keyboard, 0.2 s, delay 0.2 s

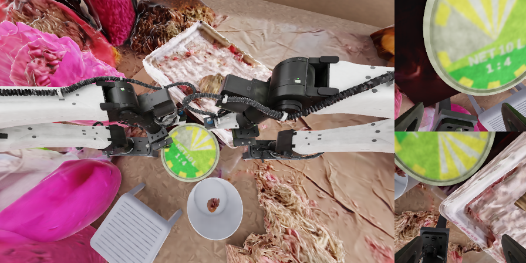R 117 420 134, -11 99 5, -11 -6 99, 94. L -140 495 123, 14 98 -13, 43 -18 -89, 94. Camera 896, -2 96 27, 100 2 0

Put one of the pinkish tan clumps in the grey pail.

R> d34 f2 w30 e7
